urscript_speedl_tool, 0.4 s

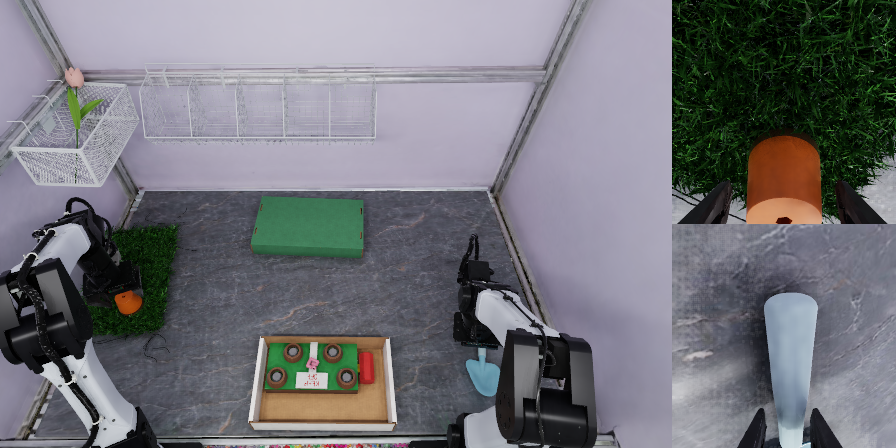R 333 842 364, 33 94 6, 92 -31 -25, 29. L -504 811 459, 0 100 0, 92 0 40, 67. Camera 864, 0 76 65, 100 0 0

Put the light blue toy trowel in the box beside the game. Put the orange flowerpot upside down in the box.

speedl(in_tool([0.001, 0.001, 0.006, 0.00, 0.00, 0.00]), a=5) # right
rq_move(238) # right
speedl(in_tool([0.000, -0.002, -0.002, -0.01, 0.02, -0.01]), a=5) # left
rq_move(117) # left
